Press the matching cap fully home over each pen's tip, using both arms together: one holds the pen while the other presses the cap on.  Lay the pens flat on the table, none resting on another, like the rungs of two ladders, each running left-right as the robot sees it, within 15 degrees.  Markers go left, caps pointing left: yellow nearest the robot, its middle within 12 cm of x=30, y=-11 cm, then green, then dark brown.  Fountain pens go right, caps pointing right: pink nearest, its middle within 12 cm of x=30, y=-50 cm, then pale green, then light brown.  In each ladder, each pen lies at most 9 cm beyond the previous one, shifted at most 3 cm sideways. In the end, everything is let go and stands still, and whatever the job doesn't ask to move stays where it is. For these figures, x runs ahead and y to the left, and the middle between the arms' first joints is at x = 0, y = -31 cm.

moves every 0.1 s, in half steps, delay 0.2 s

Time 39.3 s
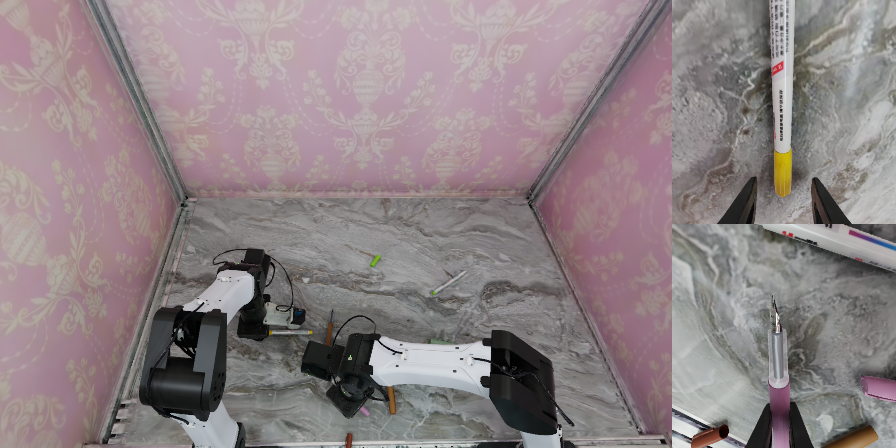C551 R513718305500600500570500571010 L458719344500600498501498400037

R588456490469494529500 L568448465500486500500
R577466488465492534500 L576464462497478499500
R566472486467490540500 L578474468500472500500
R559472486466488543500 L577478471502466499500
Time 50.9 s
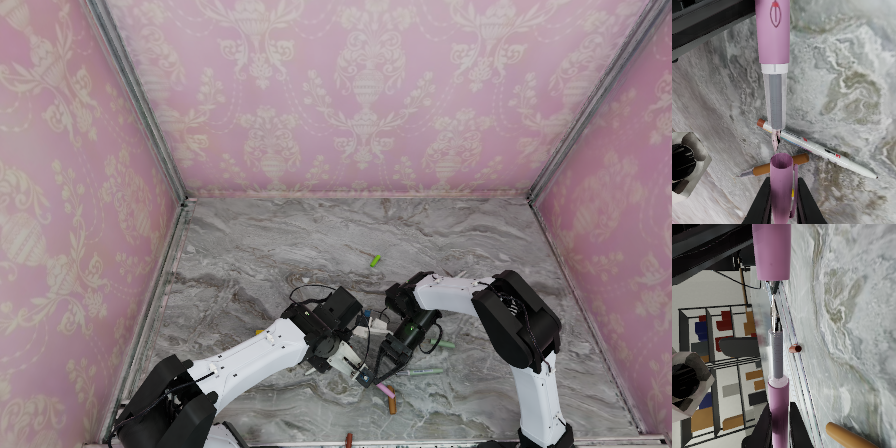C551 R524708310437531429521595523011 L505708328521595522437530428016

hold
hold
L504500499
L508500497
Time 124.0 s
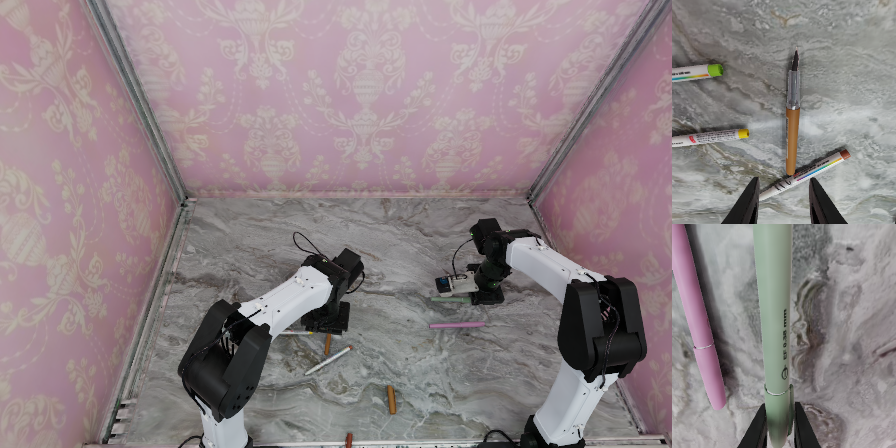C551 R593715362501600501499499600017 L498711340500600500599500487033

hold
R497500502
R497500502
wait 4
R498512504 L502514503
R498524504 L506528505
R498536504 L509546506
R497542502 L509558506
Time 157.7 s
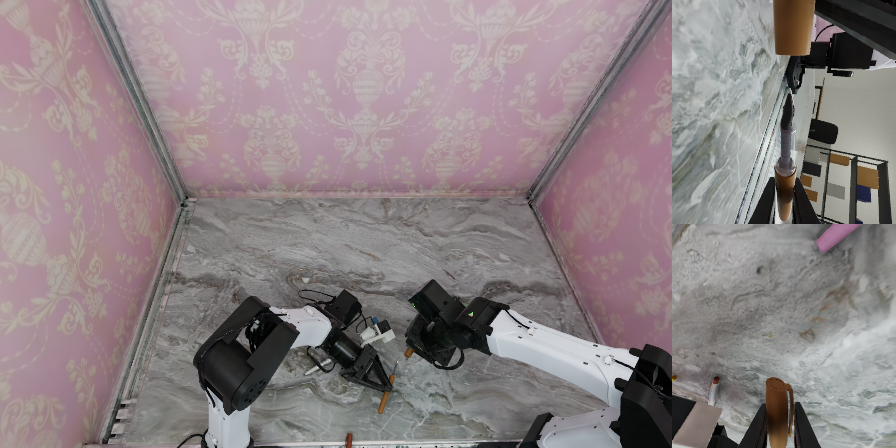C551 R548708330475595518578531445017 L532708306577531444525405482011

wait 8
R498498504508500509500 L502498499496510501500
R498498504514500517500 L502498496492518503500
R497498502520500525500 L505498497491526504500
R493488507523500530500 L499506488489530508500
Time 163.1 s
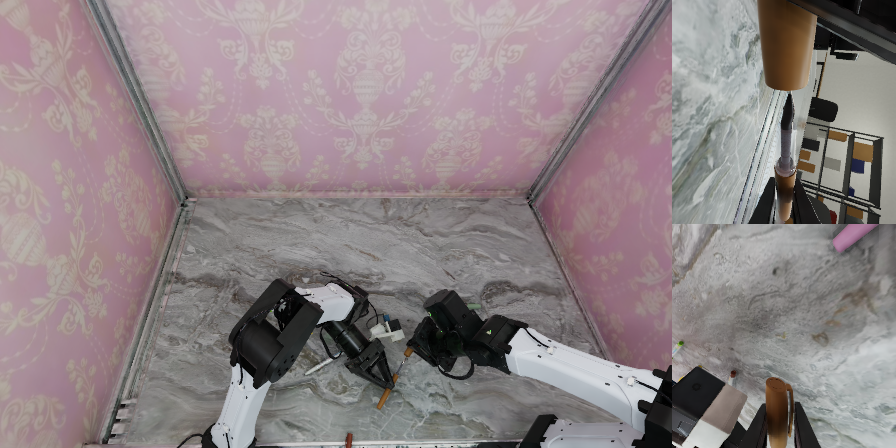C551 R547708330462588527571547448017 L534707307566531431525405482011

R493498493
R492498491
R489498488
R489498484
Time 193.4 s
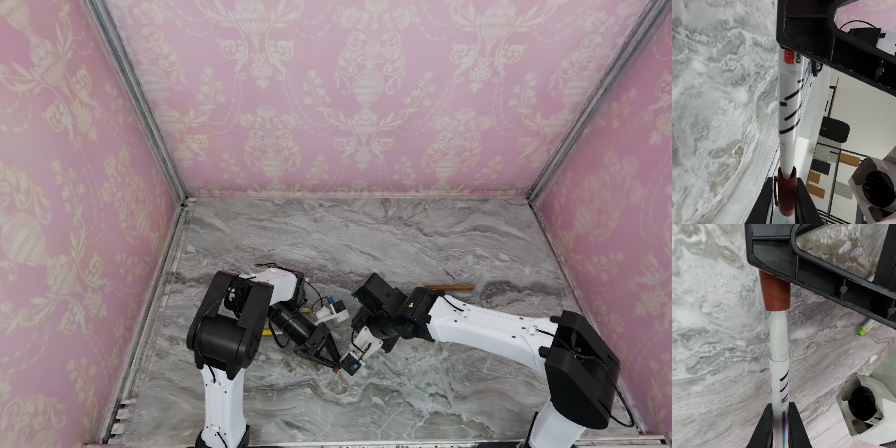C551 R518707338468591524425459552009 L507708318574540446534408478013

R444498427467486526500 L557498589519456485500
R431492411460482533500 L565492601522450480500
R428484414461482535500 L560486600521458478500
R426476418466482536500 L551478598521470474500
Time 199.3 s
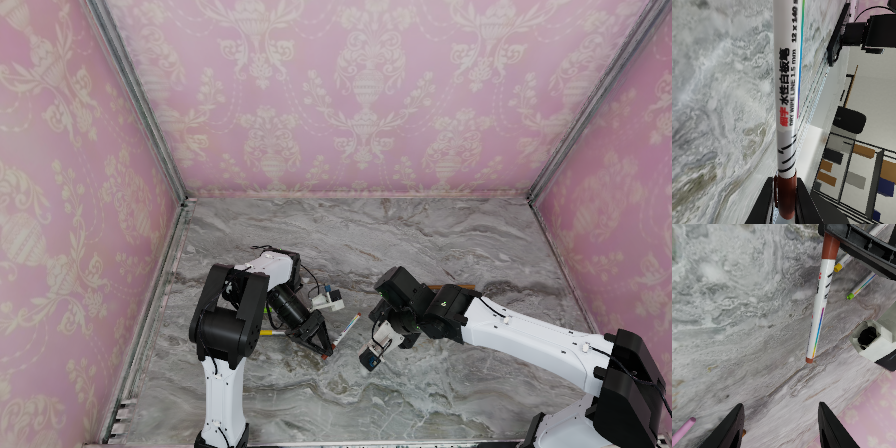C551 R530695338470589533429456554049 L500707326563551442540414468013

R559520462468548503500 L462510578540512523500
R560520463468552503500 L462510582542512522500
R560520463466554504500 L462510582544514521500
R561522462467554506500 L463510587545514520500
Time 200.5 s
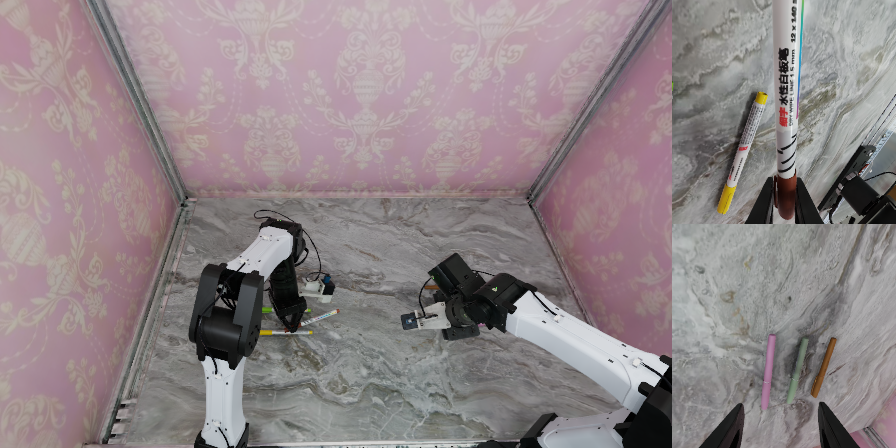C551 R566695342500594534486467593049 L478710341508589455536455419013

R546520461470554516500 L456488633570522495500
R546520461470554516500 L455486636570524493500
R543520460469554519500 L453490635566528490500
R541520461470554521500 L450492635562528488500
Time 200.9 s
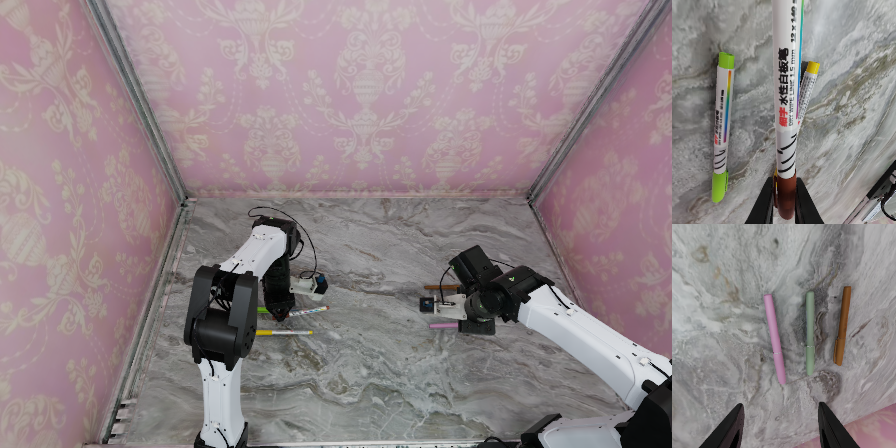C551 R579696343508596528512471595049 L470712350497595470521471407013

R537518465472554522500 L455498631554522487500
R532518466473552524500 L460500628549516486500
R527516469475552527500 L477508611541508486500
R525514473476552529500 L492518601539500485500
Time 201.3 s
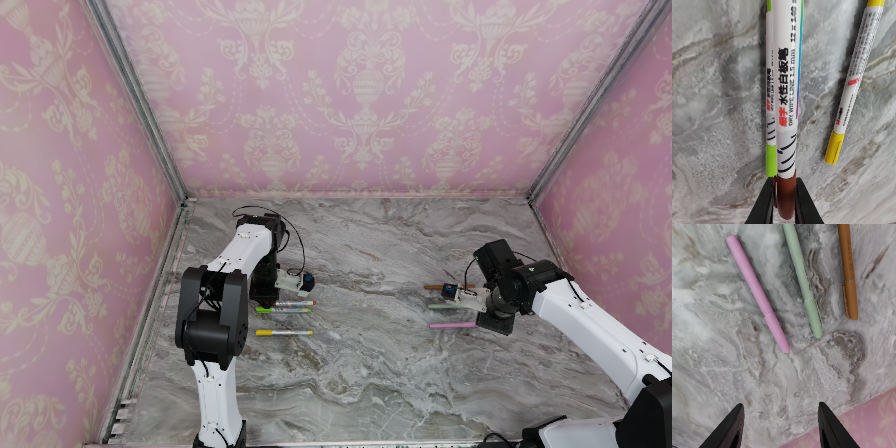C551 R592697343514597521538475589049 L461713359494598483503483402013

R521514478476552532500 L503512588537494487500
R519514482477552533500 L507504580534488486500
R519516485477554533500 L506500571531486486500
R516516484480554534500 L506498569530484487500
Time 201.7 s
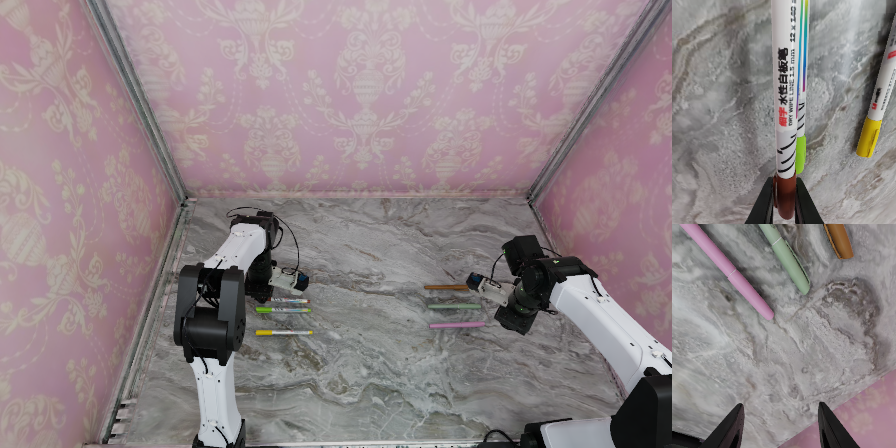C551 R605697343516598514560479577049 L458716363493599487495487401013

R515516487482550534500 L505498567530484487500
R511516488485544535500 L505498567530484487500
R498514490487534534500 L507498563527484486500
R488514494488526532500 L509496555524488488500
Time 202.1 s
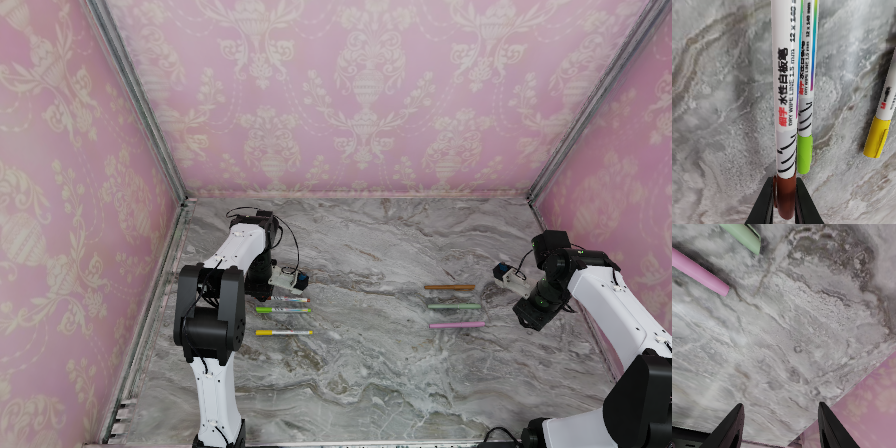C551 R617697343515599507579484559049 L458716365494599489495489401013

R479512495488518532500 L512496545520492491500
R478514496490516531500 L511496536515496494500
R473514497490512531500 L507494527512498496500
R468514496492508530500 L503494518507500500500
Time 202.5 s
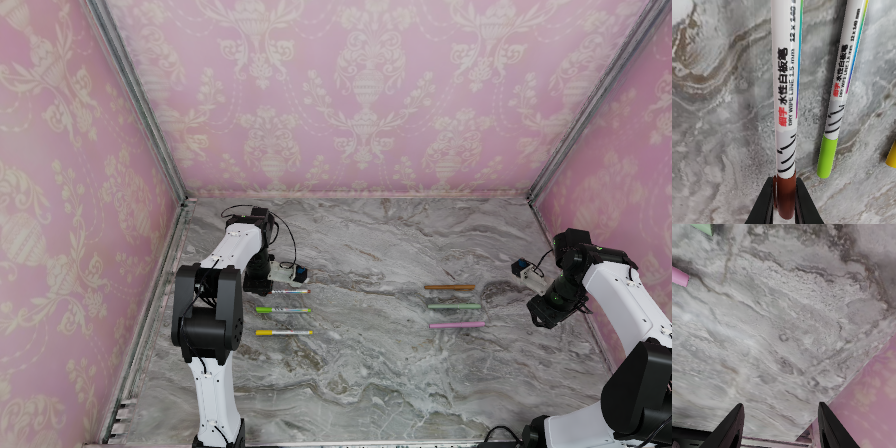C551 R624697343514599504586486549049 L458716369498600496500496400013

R464512498492506530500 L501496512
R464512498492504530500 L499496506
R466514500492504530500
R464514498493504529500
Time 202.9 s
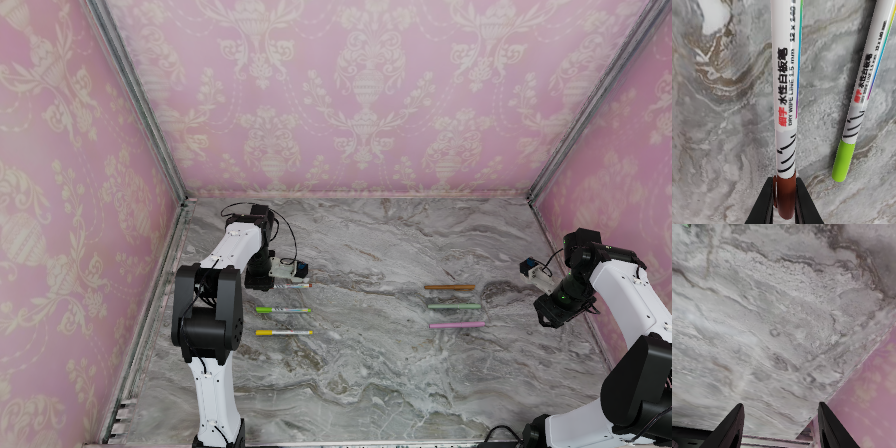C551 R628697343513599503588487546049 L459716372500600500501500400013

R457514498493504529500
R451512500493504529500
R450512501493502529500
R450514501493504529500
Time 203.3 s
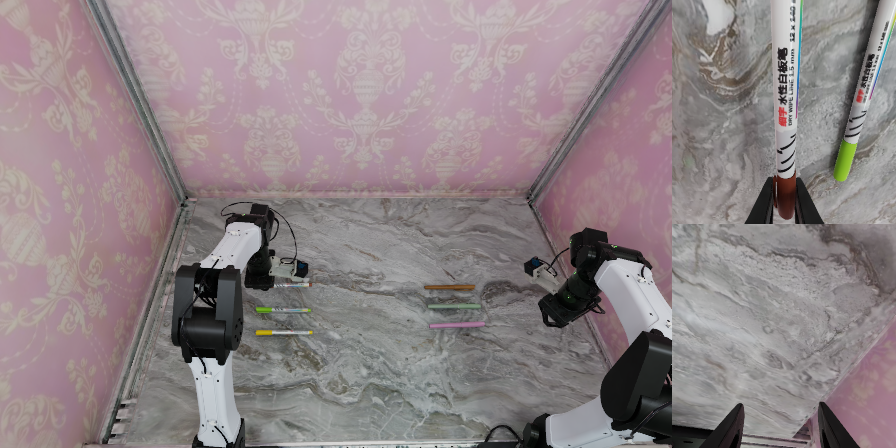C551 R630697343513599502588488545049 L459716372500600501501501400013

R448514499493504529500
R447514498493504529500
R453512499494504526500
R460506501498504521500
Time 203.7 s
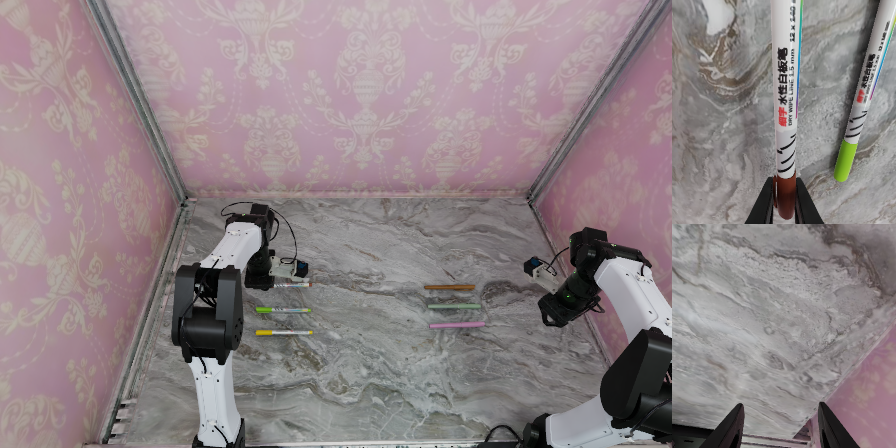C551 R629698343511599501588490546049 L459716372500600500501500400013

R468502503501502516500
R475500503504500512500
R485500503503500508500
R491500501
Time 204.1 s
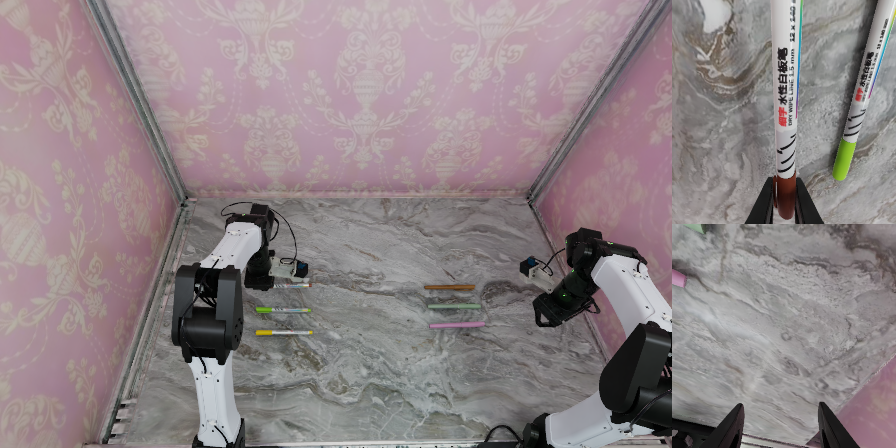C551 R626699343504600499590497544049 L458716372499600500501500400013

hold
hold
hold
hold
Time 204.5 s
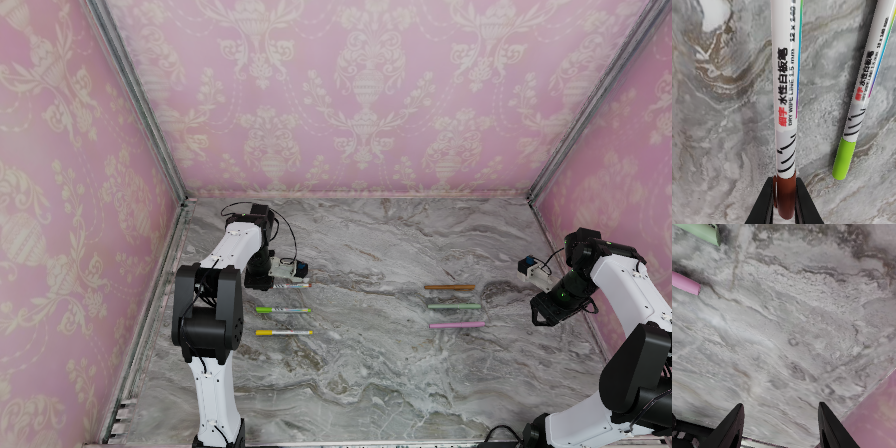C551 R624699343500600500590500544049 L458716372499600500501500400013

L500512500
L500526500
L501538502
L502548499
L502546496
L501538497
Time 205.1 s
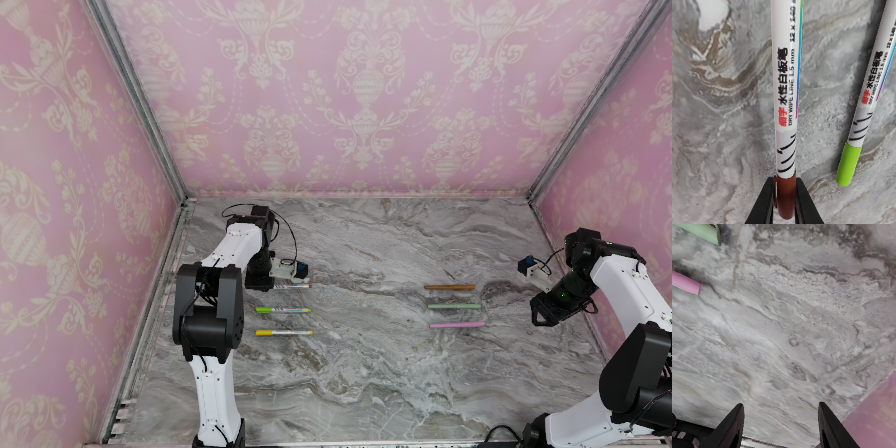C551 R624699343500600500590500544049 L458718373499600500501500400013

L501526497
L501516497
L499514496
L498512494
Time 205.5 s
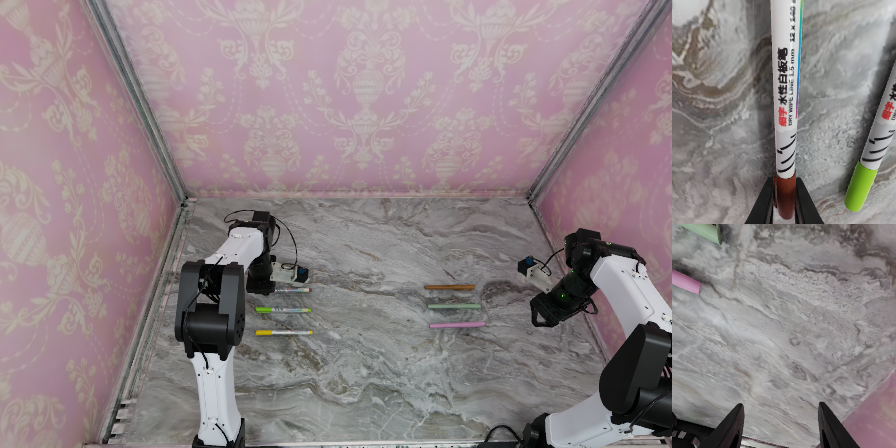C551 R624699343500600500590500544049 L458722373499600500501500400013

L500512493499500498517
L502512492499500498517
L502508492499500498512
L502504496
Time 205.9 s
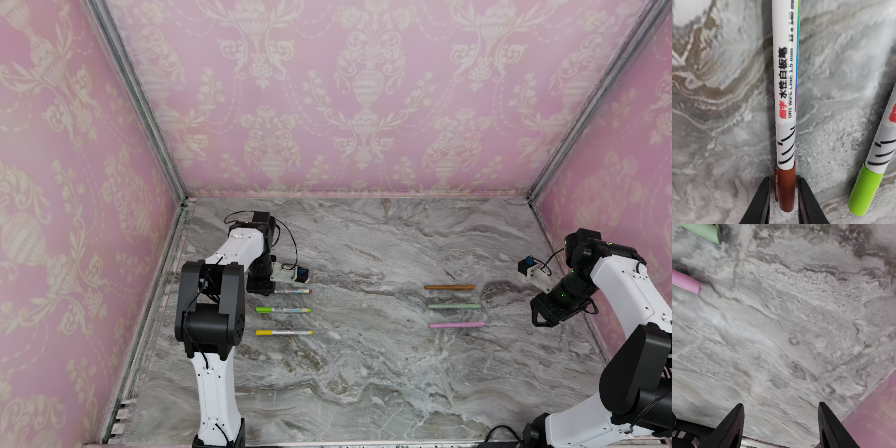C551 R624699343501600500590500544049 L458723373499600500501500400024

L501504494
L501504494
L501486494
L501470494
L501442494
L499416496
L486404487503484498500
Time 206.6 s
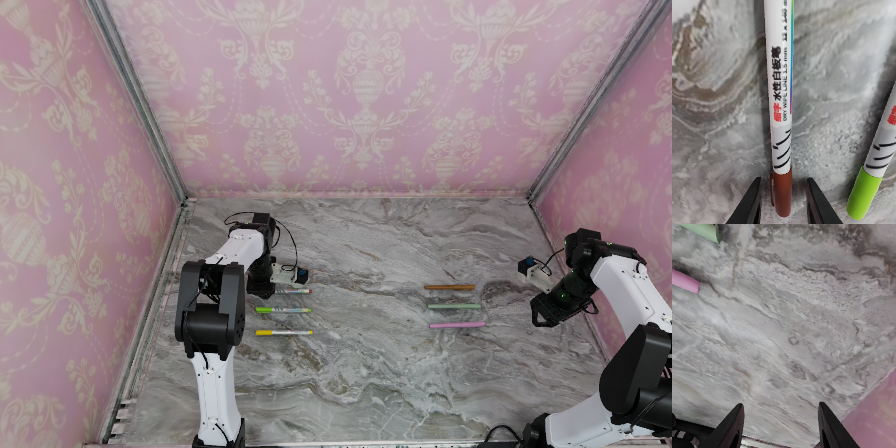C551 R624699343501600500590499544049 L458723372499600499501499400030

L475404471506470498500
L463416457503454498505
L460432452503446498505
L461452447501442497506
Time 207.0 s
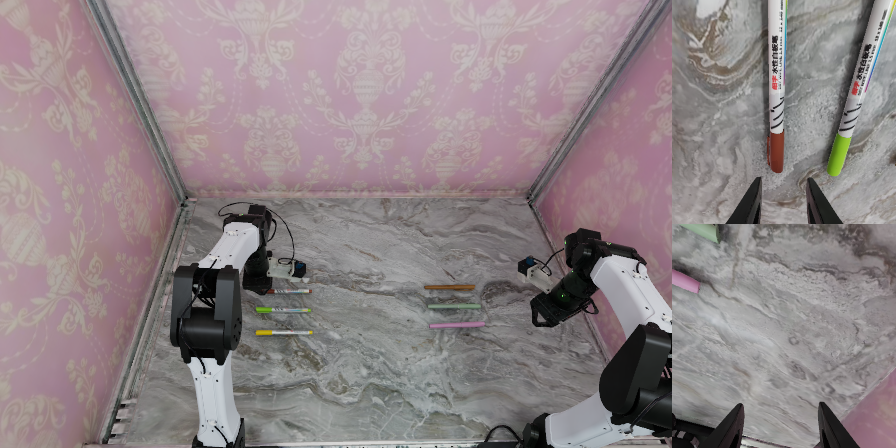C551 R624699343501600500590499544049 L456714370499600499507499400031

L461464444499442498500
L462464449502440499505
L460462452504440499500
L460462452504440499505
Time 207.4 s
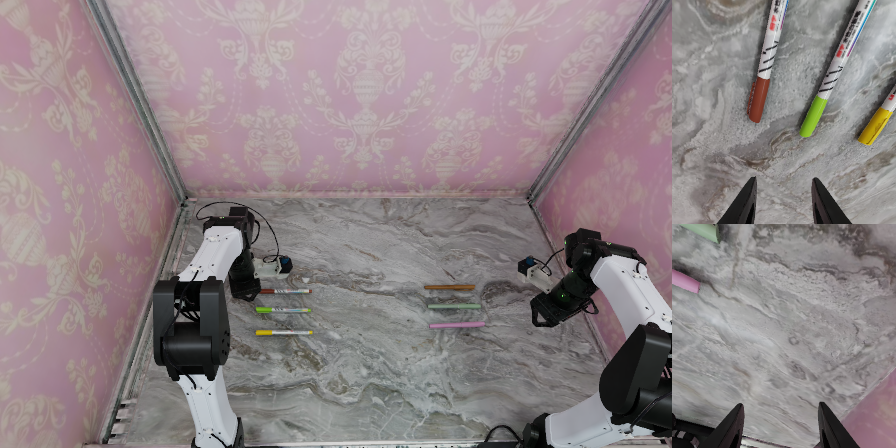C551 R624699343501600500590499544049 L449709363499600498533498406038

L458464454504440499500
L460466452504440499500
L460466452504440499500
L461466451504440499506
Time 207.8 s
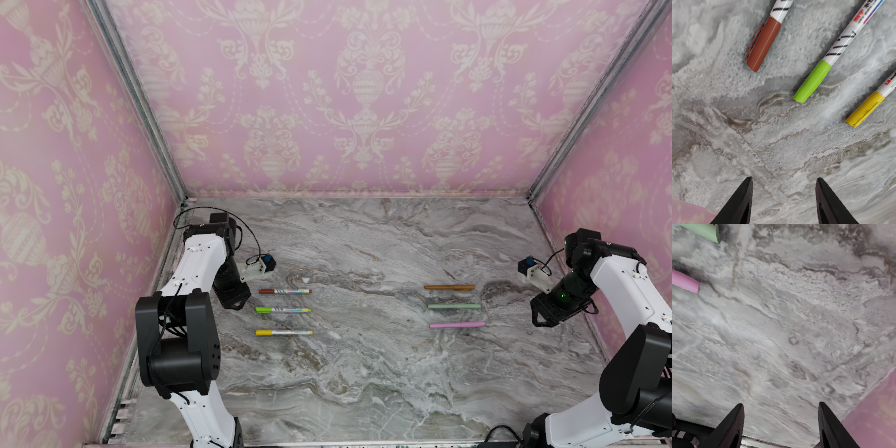C551 R624699343501600500590499544049 L442706356500600498558498419043

L464468455504442499506
L476474466504456499500
L481476469504464499500
L483478473504470499500
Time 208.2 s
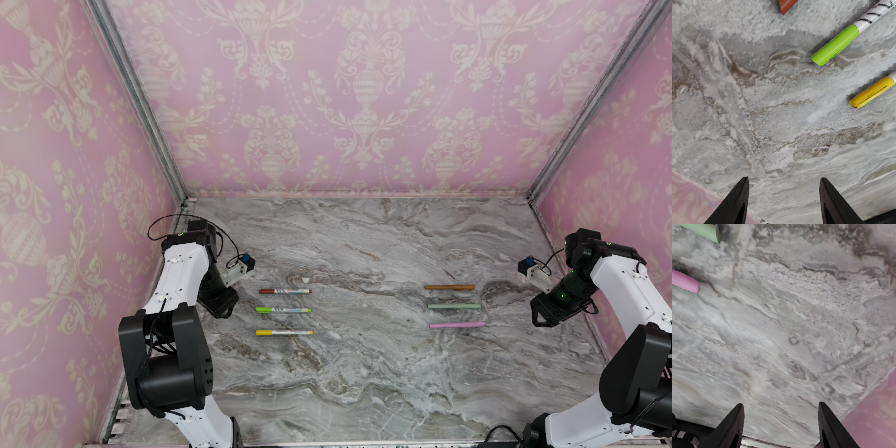C551 R624699343501600500590499544049 L435704350500600498578499438048

L481478472504472499500
L483476475504476499500
L489478481504480499500
L492480481503486501500
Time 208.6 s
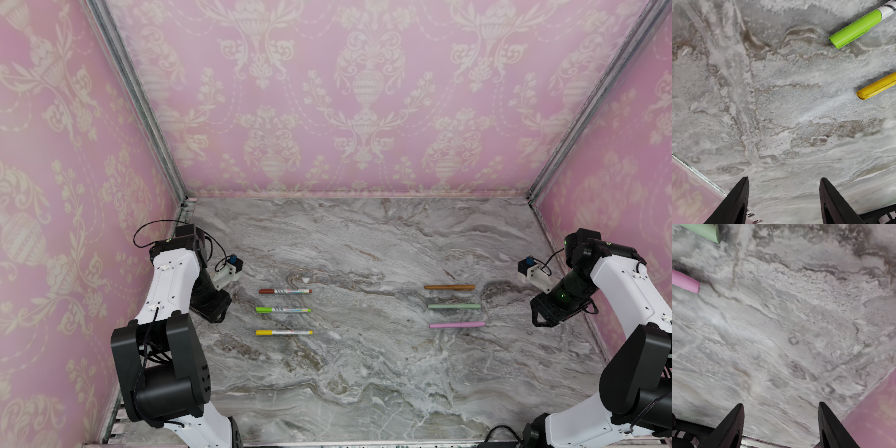C551 R624699343501600500590499544049 L432703346500600498586499449048

L492480481503490501500
L491480480504492499500
L488480479504492499500
L493480483504494499500
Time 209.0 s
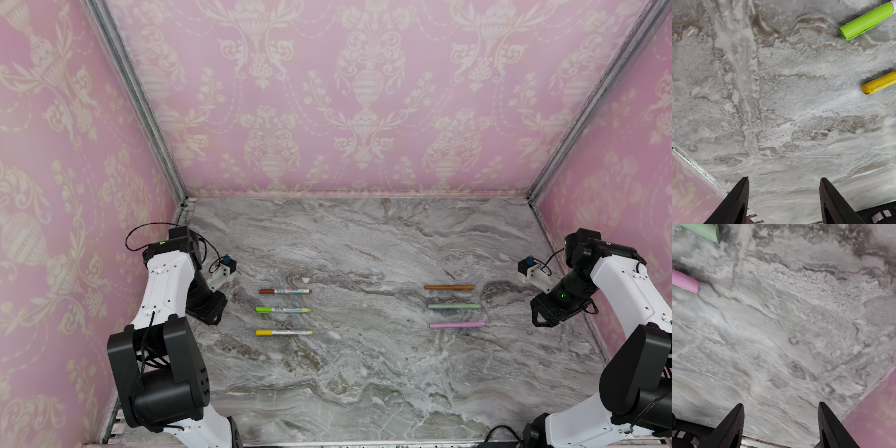C551 R624699343501600500590499544049 L430702344500600498589499454048

L498482490
L503484493
L503484493
L503484493
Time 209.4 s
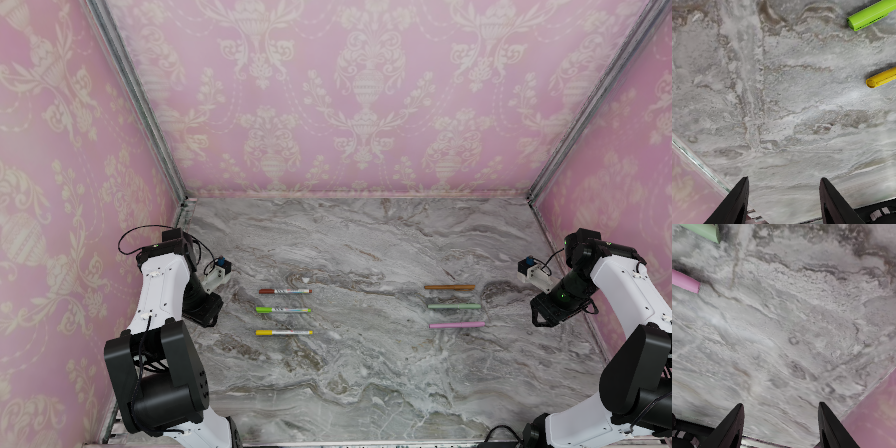C551 R624699343501600500590499544049 L429701343500600498590499456048

L503484493
L503488493
L502492496
hold
hold
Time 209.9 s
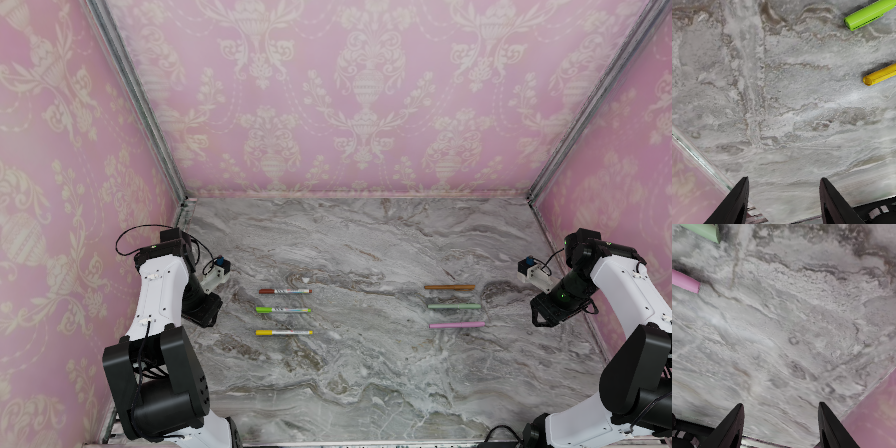C551 R624699343501600500590499544049 L429699342500600500590500457048

hold
hold
hold
hold
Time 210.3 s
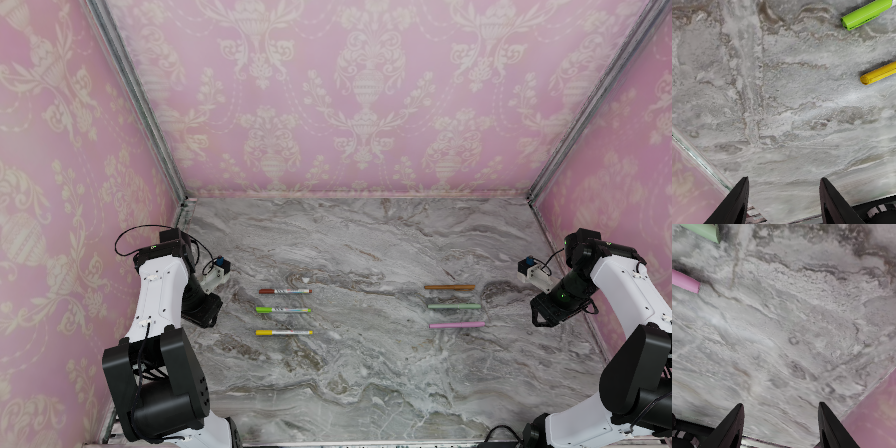C551 R624699343501600500590499544049 L429699342500600500590500457048

hold
hold
hold
hold
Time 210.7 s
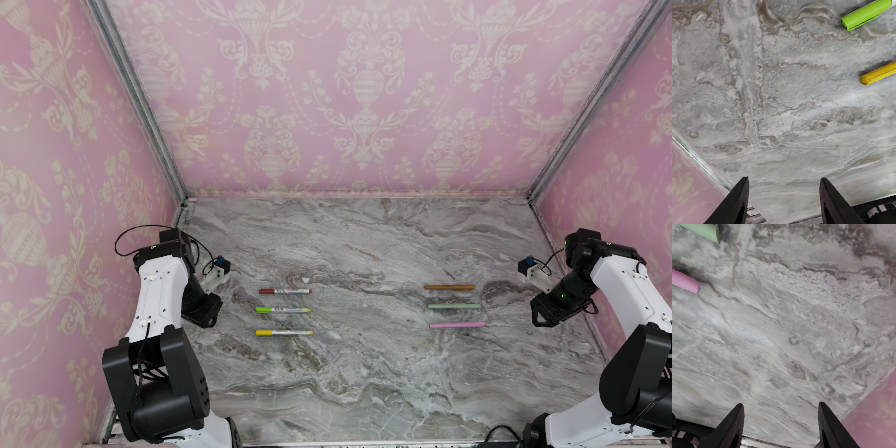C551 R624699343501600500590499544049 L429699342500600500590500457048

hold
hold
hold
hold
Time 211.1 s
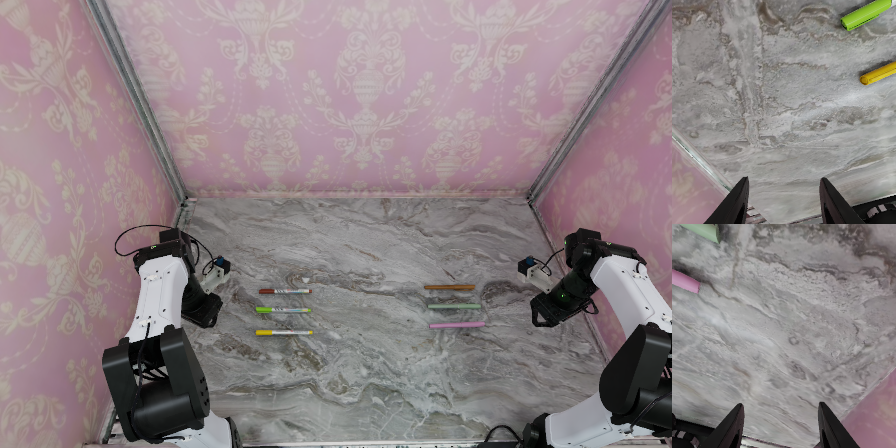C551 R624699343501600500590499544049 L429699342500600500590500457048

hold
hold
hold
hold
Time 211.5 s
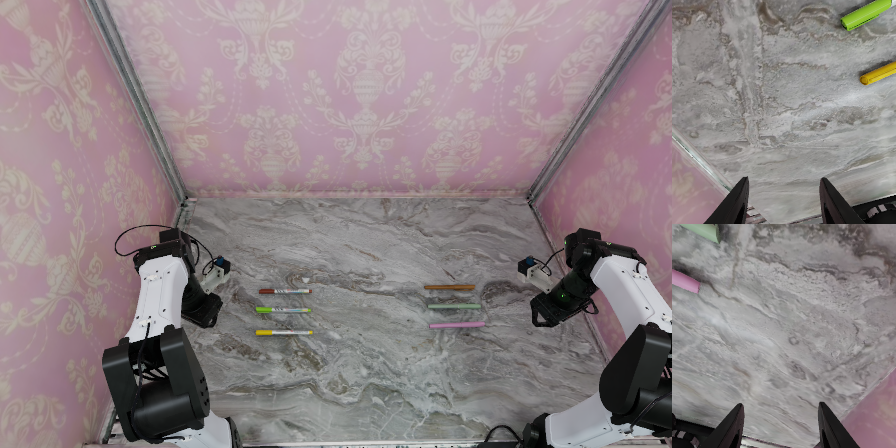C551 R624699343501600500590499544049 L429699342500600500590500457048

done
